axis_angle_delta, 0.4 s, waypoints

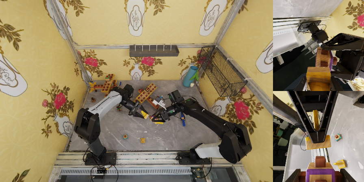R 186 -41 230, -23 89 -40, 71 -13 -69, 53. L 204 17 244, -41 -82 -41, 58 -58 58, 30. Camera -141 58 882, 65 1 -76, 0 -100 -2

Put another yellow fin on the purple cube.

right position: -0.9 0.5 0.7; rotation: 0.78 -0.10 0.62 5.5; gripper: 1.2
left position: -0.6 -0.4 1.3; rotation: -0.91 -0.39 0.12 2.3; gripper: 0.0
